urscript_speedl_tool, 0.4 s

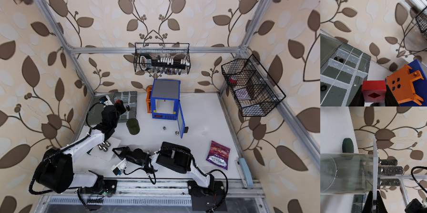R -280 787 304, -94 1 35, 0 -100 3, 4. L -267 656 557, -1 23 97, 82 -56 14, 28. Camera 895, -1 78 63, 100 2 0

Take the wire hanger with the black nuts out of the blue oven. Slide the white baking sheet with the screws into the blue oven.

speedl(in_tool([0.000, 0.000, 0.000, 0.00, 0.00, 0.00]), a=5) # right
rq_move(255) # right
speedl(in_tool([0.083, -0.065, 0.044, 0.03, 0.00, -0.34]), a=5) # left
rq_move(255) # left
